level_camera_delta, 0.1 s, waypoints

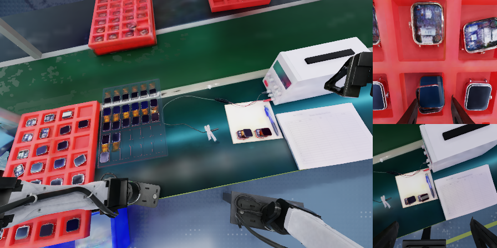R 308 250 171, 8 89 46, 99 -1 -16, 92. L -580 517 -62, -23 97 -1, -15 -2 99, 41. Camera 547, -7 92 38, 100 7 0

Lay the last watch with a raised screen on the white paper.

R500500500500500500501 L500496496497500501499
